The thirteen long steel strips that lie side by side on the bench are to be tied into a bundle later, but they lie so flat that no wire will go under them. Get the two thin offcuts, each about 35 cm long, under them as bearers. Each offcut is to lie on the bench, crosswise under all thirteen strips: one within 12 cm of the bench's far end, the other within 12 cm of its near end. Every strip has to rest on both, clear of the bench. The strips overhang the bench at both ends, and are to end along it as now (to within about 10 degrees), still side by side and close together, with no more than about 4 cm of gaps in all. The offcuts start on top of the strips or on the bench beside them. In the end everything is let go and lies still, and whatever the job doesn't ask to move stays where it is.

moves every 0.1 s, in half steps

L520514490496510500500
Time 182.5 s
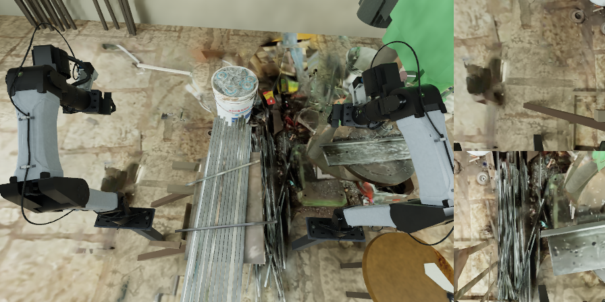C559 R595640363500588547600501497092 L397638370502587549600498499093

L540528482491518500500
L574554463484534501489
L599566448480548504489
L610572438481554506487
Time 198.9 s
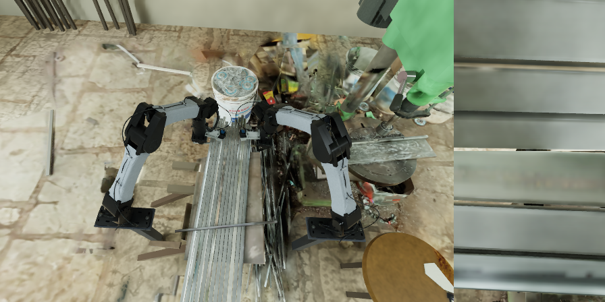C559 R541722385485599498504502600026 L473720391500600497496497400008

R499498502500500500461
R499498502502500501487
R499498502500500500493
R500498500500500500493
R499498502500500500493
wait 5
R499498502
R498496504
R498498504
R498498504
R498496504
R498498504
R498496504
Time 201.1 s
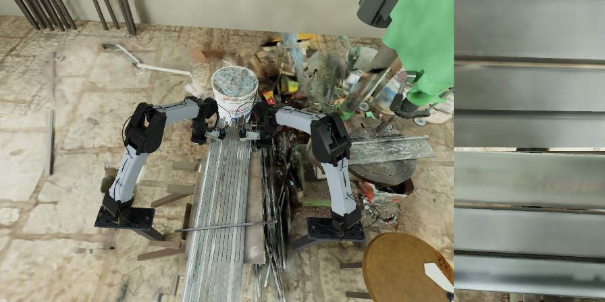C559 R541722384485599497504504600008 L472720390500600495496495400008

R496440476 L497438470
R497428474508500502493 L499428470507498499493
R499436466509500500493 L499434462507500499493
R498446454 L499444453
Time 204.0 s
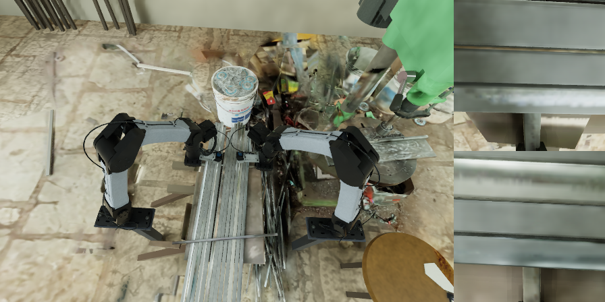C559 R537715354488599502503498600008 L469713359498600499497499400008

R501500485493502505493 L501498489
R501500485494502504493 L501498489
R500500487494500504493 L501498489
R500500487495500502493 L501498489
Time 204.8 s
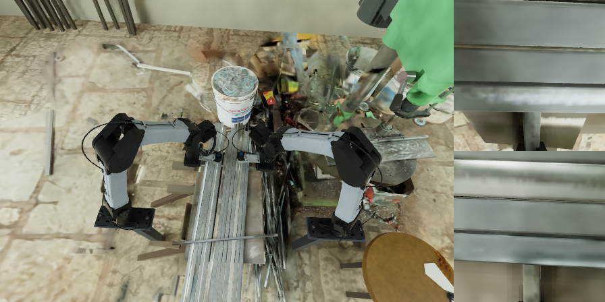C559 R537715353485599500504500600008 L469713359499600499496499400008

L502498496
L502498496
L502498496
L504498497
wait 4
R499500502500500500533 L503500499500498500534
R499500502500500500533 L503498499500498500534
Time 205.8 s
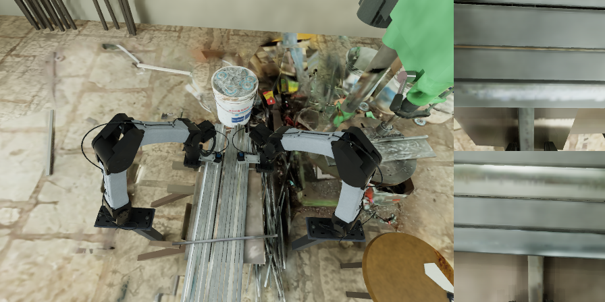C559 R537715351484599497504504600029 L470713356502600495496495400030

R501500507504500497521 L501500507504500502521
R507502517510500494500 L491502518510498507500
R507504517510500494500 L488502521512498508500
R507504517510500494500 L489504519512498508500
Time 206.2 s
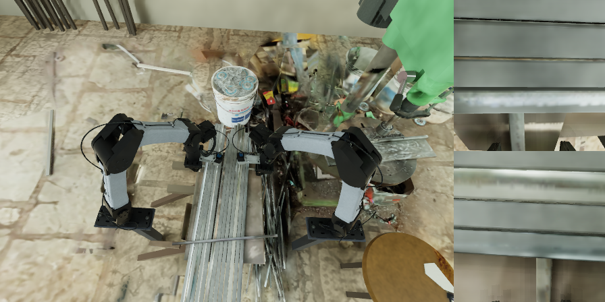C559 R536714350483599496504505600040 L470712356503600494496494400041

R506494514507500495500 L488494516509500509500
R505484513506500496500 L489484513505500507500
R503464512 L497462512
R498442513 L506442516507500499500
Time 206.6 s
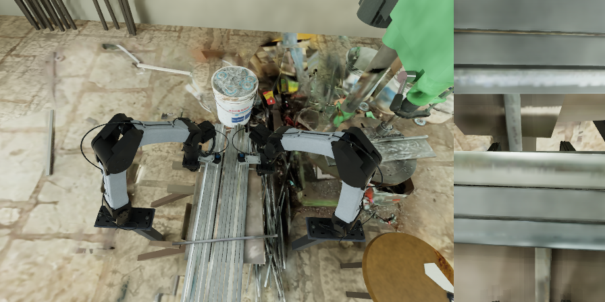C559 R539714350488599496505505600040 L468711355497600493496493400041

R493422479506496501500 L501418521509500495500
R486408446510494503500 L489408522510500494500
R486418406508492502500 L485424522509500495500
R491440382505494498500 L484442523509502495500
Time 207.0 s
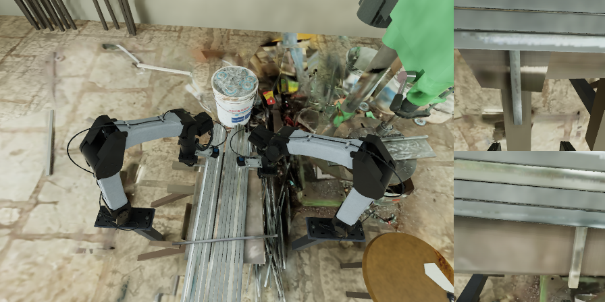C559 R537701339488599498498501600040 L466698355499600495497495400041

R507466368502498492500 L487470522506502496500
R513476364502500487500 L493484519
R514474367502502487500 L498488517
R510470369503504490500 L499490515
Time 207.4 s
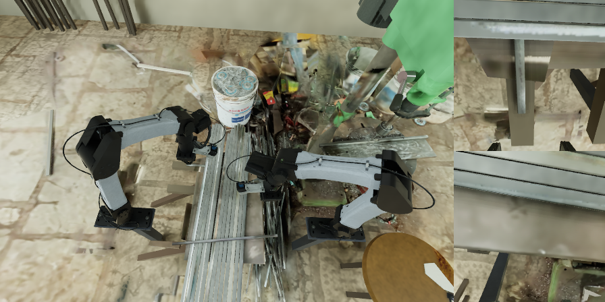C559 R538697314495600497491502600040 L465696356500600496496496400041

R510470371503506490500 L499490515
R510472369503506490500 L499490515
R508476388504508493500 L500490513
R499472406504508497500 L502494510
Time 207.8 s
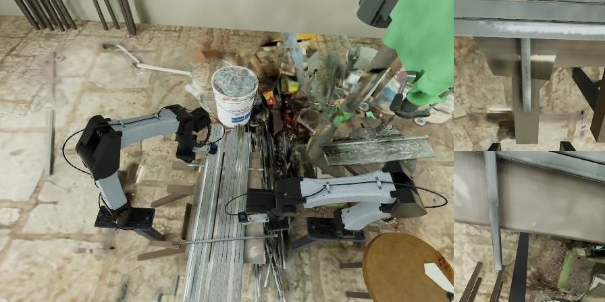C559 R541694291504600498486503599040 L465696357500600497496497400041

R491470436504510502500 L500496504
R484472455502510505500
R486480480502510505500
R487486494503508504500
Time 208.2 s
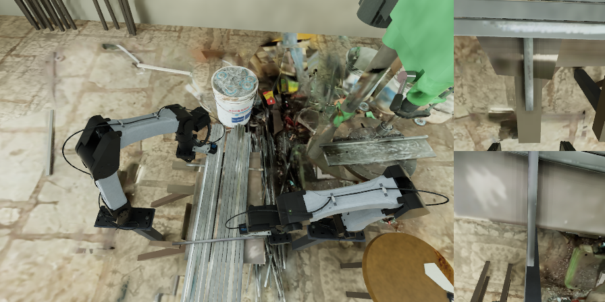C559 R541692283505600499488502599040 L465695358500600498495498400041

R488486501503506504500
R487486500
R487486500
R487488500
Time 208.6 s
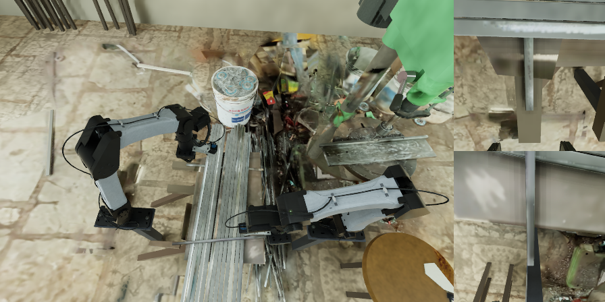C559 R541691283504600499490501599040 L465695358500600498495498400041

R491492500
R496498500
hold
hold
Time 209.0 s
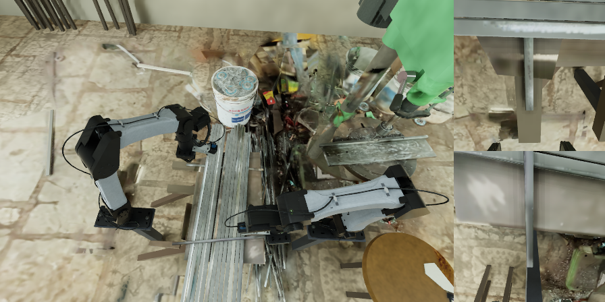C559 R540690283502600500490500600040 L465695358500600498495498400041

hold
hold
hold
hold
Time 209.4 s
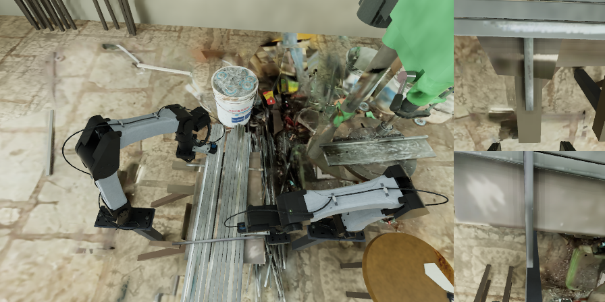C559 R540691283503600500490500600040 L465695358500600498495498400041

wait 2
R494532499
R487564498
R489592499
R504608500500498491500
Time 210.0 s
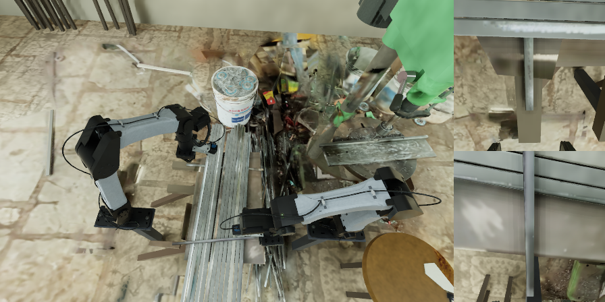C559 R535699283500600500490500600040 L465695358500600498495498400041

R513590502500498491500
R519568503500498491500
R521550503499498493500
R519544503
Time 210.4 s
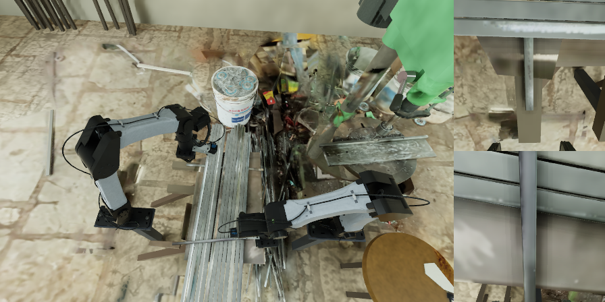C559 R535709283501600500490500600040 L465695358500600498495498400041

R519538503
R521534503499500493500
R519526503
R519522503
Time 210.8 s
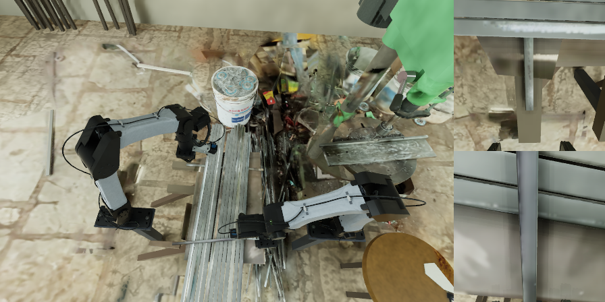C559 R535711283502600500490500600040 L465695358500600498495498400041

R519518503
R519516503
R519516503
R519516503
R514512503
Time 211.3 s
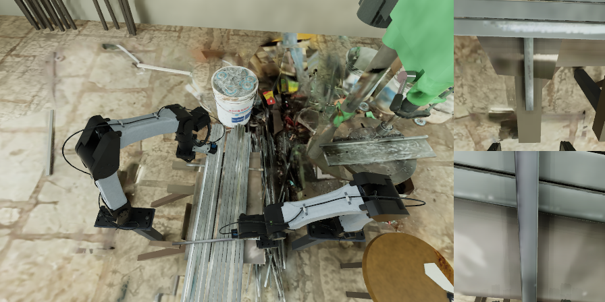C559 R537713283504600500490500600040 L465695358500600498495498400041

R508506502
R503502499
hold
hold
